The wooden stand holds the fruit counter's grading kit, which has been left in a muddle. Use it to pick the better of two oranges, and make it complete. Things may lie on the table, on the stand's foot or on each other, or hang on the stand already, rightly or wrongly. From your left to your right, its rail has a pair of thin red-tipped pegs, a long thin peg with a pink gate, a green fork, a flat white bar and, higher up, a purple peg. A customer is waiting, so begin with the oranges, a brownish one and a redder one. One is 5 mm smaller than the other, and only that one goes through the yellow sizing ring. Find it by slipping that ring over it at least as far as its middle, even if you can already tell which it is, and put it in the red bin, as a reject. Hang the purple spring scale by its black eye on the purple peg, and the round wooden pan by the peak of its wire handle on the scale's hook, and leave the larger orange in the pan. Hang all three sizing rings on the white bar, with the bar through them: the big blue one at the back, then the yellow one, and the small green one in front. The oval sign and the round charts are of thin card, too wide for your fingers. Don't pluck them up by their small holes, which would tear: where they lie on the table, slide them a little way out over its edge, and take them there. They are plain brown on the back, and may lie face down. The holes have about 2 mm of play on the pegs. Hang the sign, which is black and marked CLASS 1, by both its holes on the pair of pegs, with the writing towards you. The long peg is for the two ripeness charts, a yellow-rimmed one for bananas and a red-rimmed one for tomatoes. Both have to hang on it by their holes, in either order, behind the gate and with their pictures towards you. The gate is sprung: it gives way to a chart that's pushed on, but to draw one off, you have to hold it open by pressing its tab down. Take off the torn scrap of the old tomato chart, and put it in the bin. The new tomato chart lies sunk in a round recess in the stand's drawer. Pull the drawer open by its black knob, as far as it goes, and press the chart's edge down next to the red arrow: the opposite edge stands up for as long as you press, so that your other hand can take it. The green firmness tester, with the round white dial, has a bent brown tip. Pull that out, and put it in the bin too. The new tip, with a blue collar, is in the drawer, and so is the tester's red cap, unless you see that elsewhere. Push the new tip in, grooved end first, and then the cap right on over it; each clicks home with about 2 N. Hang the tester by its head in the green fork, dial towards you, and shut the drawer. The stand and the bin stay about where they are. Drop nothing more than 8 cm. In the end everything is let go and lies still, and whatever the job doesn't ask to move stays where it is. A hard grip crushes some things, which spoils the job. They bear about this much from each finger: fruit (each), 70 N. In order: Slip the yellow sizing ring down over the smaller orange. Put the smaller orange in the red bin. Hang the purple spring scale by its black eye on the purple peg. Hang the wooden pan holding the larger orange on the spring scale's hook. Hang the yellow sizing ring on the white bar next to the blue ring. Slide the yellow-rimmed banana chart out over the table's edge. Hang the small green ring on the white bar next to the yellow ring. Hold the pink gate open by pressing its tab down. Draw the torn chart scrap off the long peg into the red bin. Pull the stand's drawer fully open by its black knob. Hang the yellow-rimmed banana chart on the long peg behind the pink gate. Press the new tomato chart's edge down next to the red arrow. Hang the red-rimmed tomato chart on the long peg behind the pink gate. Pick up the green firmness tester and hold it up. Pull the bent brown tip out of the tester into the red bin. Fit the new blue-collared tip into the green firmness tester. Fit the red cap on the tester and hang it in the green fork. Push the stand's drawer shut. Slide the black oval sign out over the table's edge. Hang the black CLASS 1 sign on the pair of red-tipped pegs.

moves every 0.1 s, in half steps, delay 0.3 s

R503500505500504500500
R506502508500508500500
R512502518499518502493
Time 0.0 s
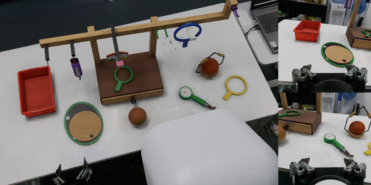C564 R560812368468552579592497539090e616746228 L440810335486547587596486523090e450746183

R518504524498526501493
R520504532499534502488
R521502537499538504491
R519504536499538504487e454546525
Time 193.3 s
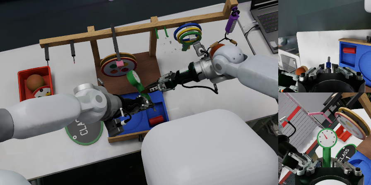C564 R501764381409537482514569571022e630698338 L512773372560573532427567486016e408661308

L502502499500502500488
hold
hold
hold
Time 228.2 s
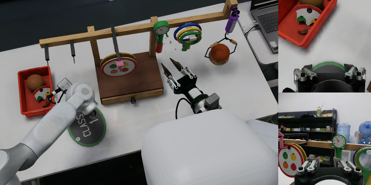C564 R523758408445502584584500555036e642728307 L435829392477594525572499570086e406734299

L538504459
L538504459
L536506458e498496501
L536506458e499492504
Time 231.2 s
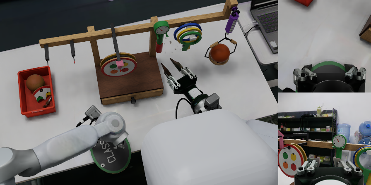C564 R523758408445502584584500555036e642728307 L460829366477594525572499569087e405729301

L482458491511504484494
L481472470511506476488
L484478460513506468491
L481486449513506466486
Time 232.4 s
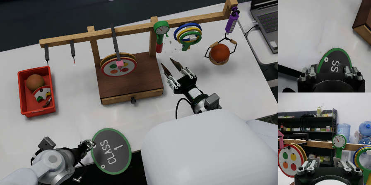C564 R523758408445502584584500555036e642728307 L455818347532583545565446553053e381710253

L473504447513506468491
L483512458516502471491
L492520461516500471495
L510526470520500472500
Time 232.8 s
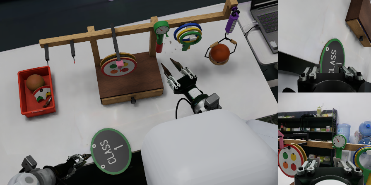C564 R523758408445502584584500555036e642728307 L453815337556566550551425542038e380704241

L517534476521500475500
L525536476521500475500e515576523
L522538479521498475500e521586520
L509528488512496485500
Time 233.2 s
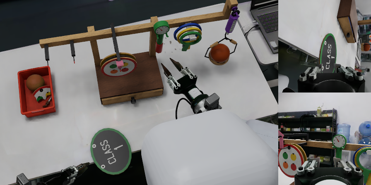C564 R523758408445502584584500555036e642728307 L455817331568544558533410529031e381708241

L509524490511498489500
L512514495517498484500
L517522490514500485500
L507518491508500492500
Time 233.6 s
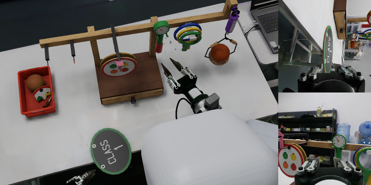C564 R523758408445502584584500555036e642728307 L459822327573524564517403517031e384722246

L502514494505500495500
L505510497508500494500
L509510496508500492500
L507512496508498492500
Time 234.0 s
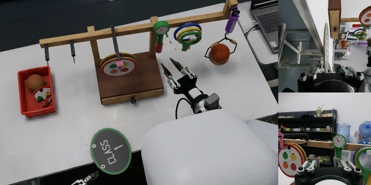C564 R523758408445502584584500555036e642728307 L462824326575511566508401508031e388732249

L505512497508498492500
L505510497508500494500
L499506502
L495502503
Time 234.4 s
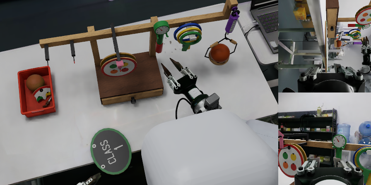C564 R523758408445502584584500555036e642728307 L464826324575503567501400503031e391738250

L495498503e501500490
L497498503
L495500503
hold
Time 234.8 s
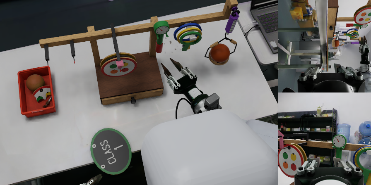C564 R523758408445502584584500555036e642728307 L465827324575499566499400500031e393741251

hold
hold
hold
hold
hold
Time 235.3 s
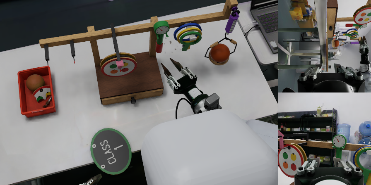C564 R523758408445502584584500555036e642728307 L465827324575499567499400500031e393741250

hold
L507500504
L514500508
L526496518
L531494523
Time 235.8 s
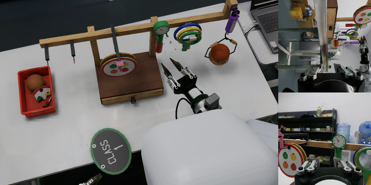C564 R523758408445502584584500555036e642728307 L465827324575499567500400500031e393742250

L527492522
L519494520
L518496517e505508495
L516494517e506508493
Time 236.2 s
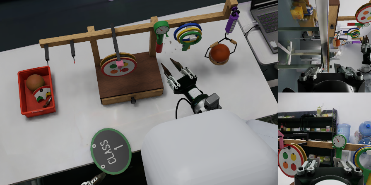C564 R523758408445502584584500555036e642728307 L469827327575500566500400501031e394742251

L515496514
L514498510
L516498511
L513496512
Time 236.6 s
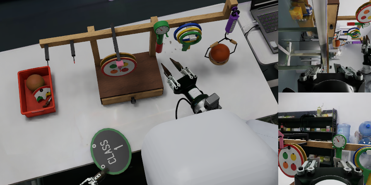C564 R523758408445502584584500555036e642728307 L472827330575500567500400500031e395744251

L508494508501500498469
L502494507500500500469
L503496505500500500480
L501496504
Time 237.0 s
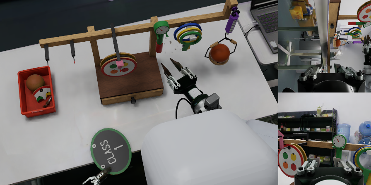C564 R523758408445502584584500555036e642728307 L474827331575500566500400500026e395745251

L501496504
L501496504
hold
hold
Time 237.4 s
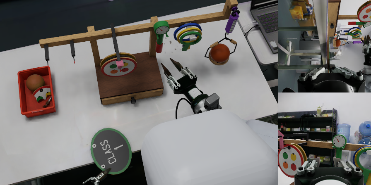C564 R523758408445502584584500555036e642728307 L474827331575500566500400501005e395744251

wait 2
L500494500
L500488500
L497474503501502502496
L495464505
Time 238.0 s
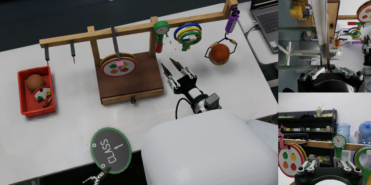C564 R523758408445502584584500555036e642728307 L474827332575500566499400500005e395744251

L488454515506508510496
L484452520508514515496
L472452534513518520496
L469458537514522525496
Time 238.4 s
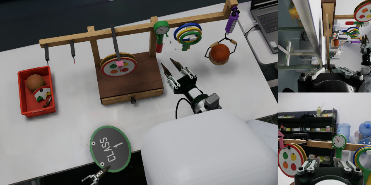C564 R523758408445502584584500555036e642728307 L474822332575501566501400500005e393741250

L463458544515522527496
L463456544515522527496
L463456544515524527496
L463456544516524525496e489472509
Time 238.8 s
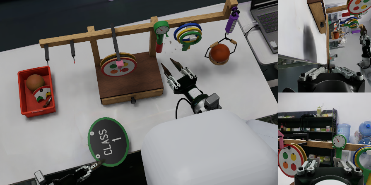C564 R523758408445502584584500555036e642728307 L469814337584509553517402491005e387730252

L462458548518522526496e493476511
L460460547517520528496
L463458546517522528496
L462456548515524527496
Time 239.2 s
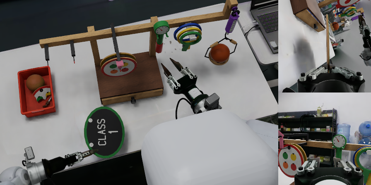C564 R523758408445502584584500555036e642728307 L464807343589520540530407479005e384723255

L463456546515524527496
L464456548518522526496
L464458546516522525496
L465458544515524527496
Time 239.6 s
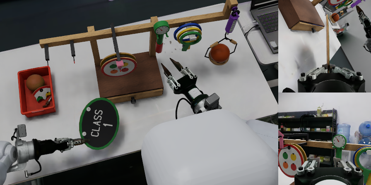C564 R523758408445502584584500555036e642728307 L455799351590536526544419461005e383718260

L467458545515524527496
L467458545515524527496
L467460545515524527496
L465458544516522525496
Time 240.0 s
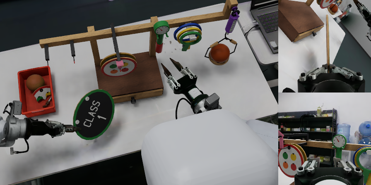C564 R523758408445502584584500555036e642728307 L448792359585551515550434444005e383713267

L466460542516522525496e508452548
L466462542515524527496e509446550
L464462540513524528496
L466460542513524527496
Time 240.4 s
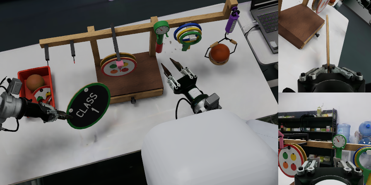C564 R523758408445502584584500555036e642728307 L441785367575565507550450429005e384707276

L466460542515524527496
L466460542515524527496
L466460540515524527496e519446538
L466462540515524527496e519442536
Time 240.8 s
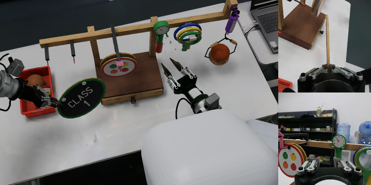C564 R523758408445502584584500555036e642728307 L434777375562579502544467417005e386698285

L462462539515524529496
L463462537513524528496
L472468536511518522496
L481476532508512515496
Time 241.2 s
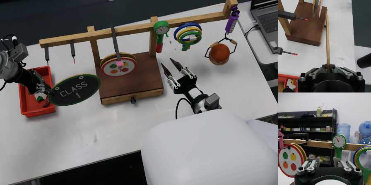C564 R523758408445502584584500555036e642728307 L427770383546589502533485407005e390688292

L483486522505510512496e518468519
L488492513502506507496e515468514
L486494513502504507496
L488498513
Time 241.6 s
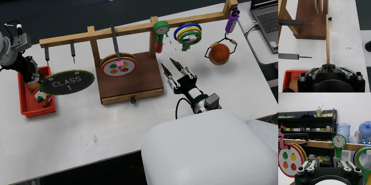C564 R523758408445502584584500555036e642728307 L422764390533594504523496403005e393682297

L493496517501502504496
L492496514501502504496e515482514
L493498511e513478512
L491500510
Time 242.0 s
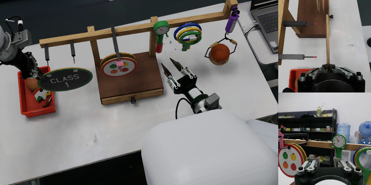C564 R523758408445502584584500555036e642728307 L420763393530595504520498402005e395678300

L493502511
L498500508
hold
L501504498
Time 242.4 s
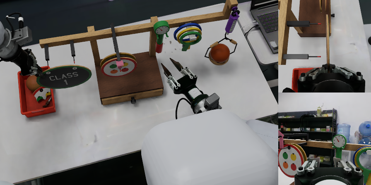C564 R523758408445502584584500555036e642728307 L419762395528596505519499402005e398676302

L501504498
L501504498
L501504498
hold
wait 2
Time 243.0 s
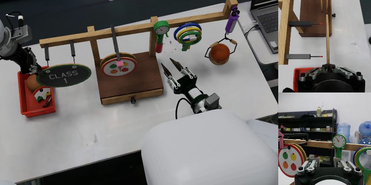C564 R523758408445502584584500555036e642728307 L419762396528596505519499402005e398676303

hold
L501500498500502500496
hold
L500502506
L499502512502502501496
L498500514e517488515
L496498514e517484515
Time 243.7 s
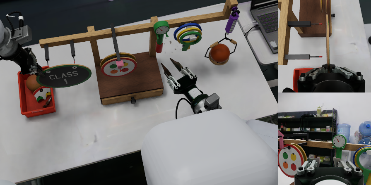C564 R523758408445502584584500555036e642728307 L419762396528596505519499402005e398676303

L492496508
L495494505
L499494504
L499494504
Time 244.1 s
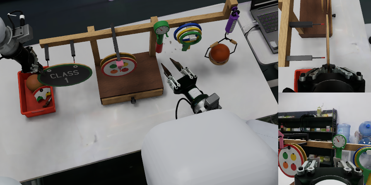C564 R523758408445502584584500555036e642728307 L419763397529596504518499402005e400675305

L499496504
L499496504
hold
hold
hold
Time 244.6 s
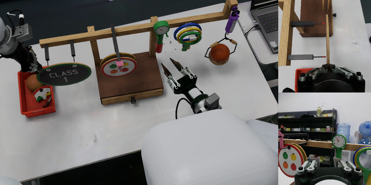C564 R523758408445502584584500555036e642728307 L419763398528596505518500402005e401674305

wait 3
L499500502
L499498504
L499500504e512488509
L501502504e514486510
L493502504
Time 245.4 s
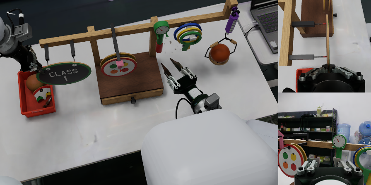C564 R523758408445502584584500555036e642728307 L419762398528596505518500402005e401674306

L494500507
L495500509
L497502512
L496502514
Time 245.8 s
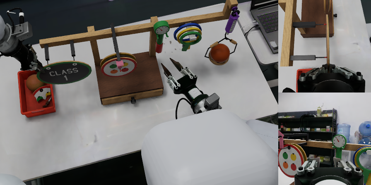C564 R523758408445502584584500555036e642728307 L419762399528596505518500402005e403673307

L496502515e521496520
L497502512e520494518
L492500512
L494498515
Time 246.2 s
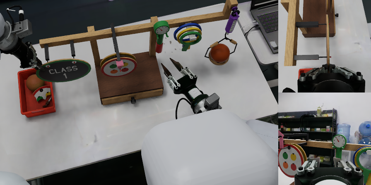C564 R523758408445502584584500555036e642728307 L419762402529596505518500402005e405673309

L497502512
L498502508
L498502506
L499502504e512496509
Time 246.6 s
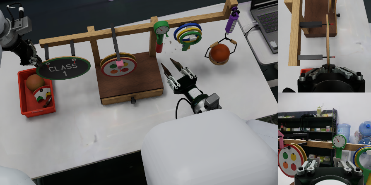C564 R523758408445502584584500555036e642728307 L418762404528596505518500402005e408673312

Le511496507
L496500499
hold
hold
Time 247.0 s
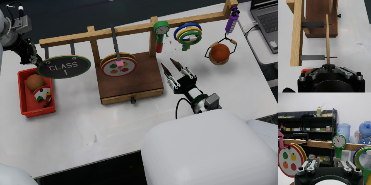C564 R523758408445502584584500555036e642728307 L418762405529596505518500402005e409673313

hold
hold
L500500500501500498514
L500500500501500498514
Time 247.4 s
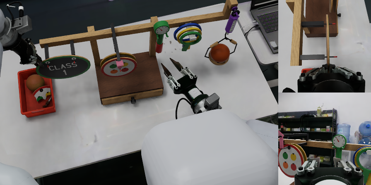C564 R523758408445502584584500555036e642728307 L418762405528596505518500402005e409672314

L498500499498500499511
hold
hold
L502504499
hold
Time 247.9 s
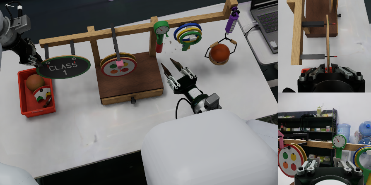C564 R523758408445502584584500555036e642728307 L417762405529596505518500402017e409672314

L498490499
L494476498
L488456497
L483436495
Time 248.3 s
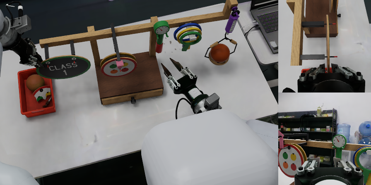C564 R523758408445502584584500555036e642728307 L418762405529596504518499402017e410672314

L485440479
L493450467
L500470463e479452455
L502482469e489460466
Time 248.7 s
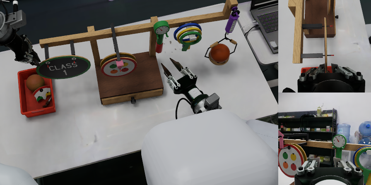C564 R523758408445502584584500555036e642728307 L416754403529596504517499402017e409669312

L497490472
L497492481
L498492485
L500492485
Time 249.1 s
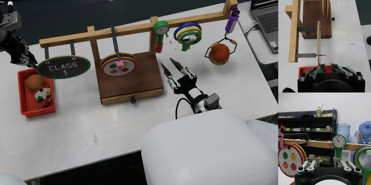C564 R523758408445502584584500555036e642728307 L416749397529596504517499402017e406662305

L498492485e500474484
L498492485e502472484
L494494490
L499496498
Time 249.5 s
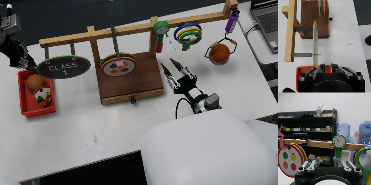C564 R523758408445502584584500555036e642728307 L417748394530595504517499402017e404660302

hold
hold
hold
hold
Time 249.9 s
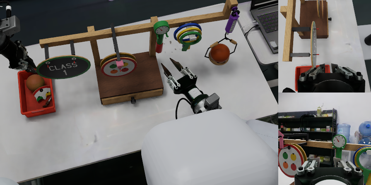C564 R523758408445502584584500555036e642728307 L416747392529596504517499402017e405657301

hold
hold
hold
hold
